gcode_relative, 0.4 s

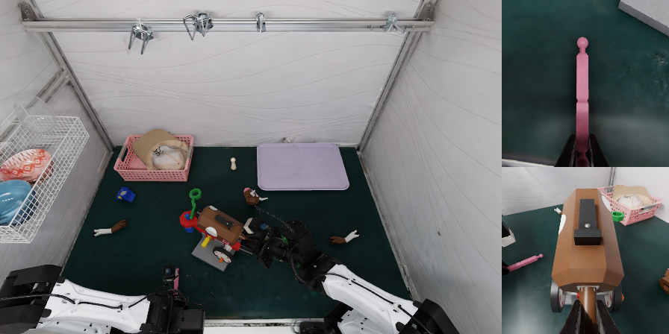R 219 -52 167, 44 82 -37, 89 -46 2, 16. L 85 165 33, 49 10 -87, 10 -99 -5, 10. Camera -125 -61 900, 65 -1 -76, -1 -100 0

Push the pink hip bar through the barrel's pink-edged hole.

T1 G91 G1 X0.1 Y0.1 Z0.3 A0.0 B0.0 C0.0 S0.0
T2 G91 G1 X10.9 Y-78.3 Z75.8 A4.8 B0.7 C-25.3 S0.0
